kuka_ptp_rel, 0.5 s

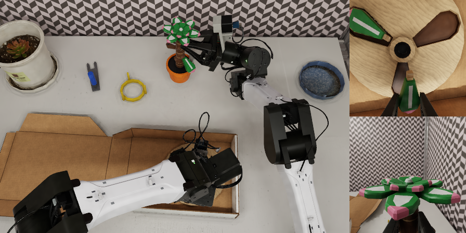R joints 12 160 123 79 -68 41, 558 -28 193, 8 96 25, 100 -8 -2, 24. L joints -63 115 85 -53 -8 -50, 205 -47 50, 17 -6 -98, -23 -97 2, 28. Camera -1 -5 851, 46 1 -89, 1 -100 0

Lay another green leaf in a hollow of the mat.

R: GRIP(11.7)
L: PTP_REL {A1 -0.05, A2 0.56, A3 -0.80, A4 1.30, A5 -0.22, A6 -0.05}
L: GRIP(16.5)
